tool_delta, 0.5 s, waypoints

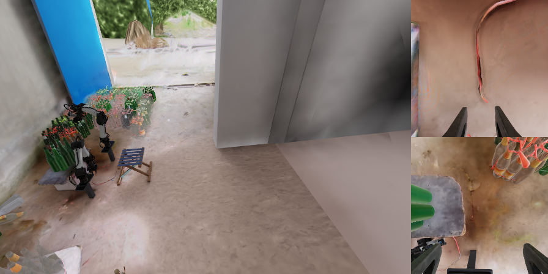R -1456 1166 1928, -48 88 0, -1 -1 100, 94. L -1282 1647 1621, -3 100 7, 94 1 35, 33. Camera 1693, 0 58 82, 100 0 0

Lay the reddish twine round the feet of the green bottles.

L502499539500494500496
